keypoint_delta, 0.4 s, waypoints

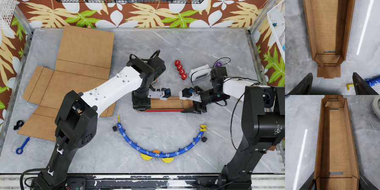R 182 841 336, -74 67 -1, -1 0 100, 60. L -1 796 327, 1 100 -2, 5 -2 -100, 63. Camera 854, 0 91 41, 100 0 0

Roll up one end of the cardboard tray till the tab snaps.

R502504499504506505503504495 L460480501559494524513501482
